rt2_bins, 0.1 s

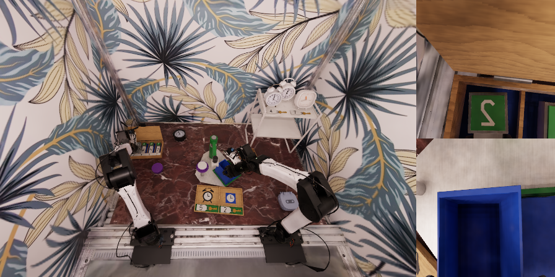R 310 -78 79, 23 49 -84, 52 -79 -31, 73. L 500 513 27, 58 14 -80, 18 -98 -4, 20. Camera -94 68 887, 62 -3 -79, -1 -100 3

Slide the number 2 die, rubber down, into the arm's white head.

0 124 127 143 142 129 119 50 128 128 132 128 128 128 243
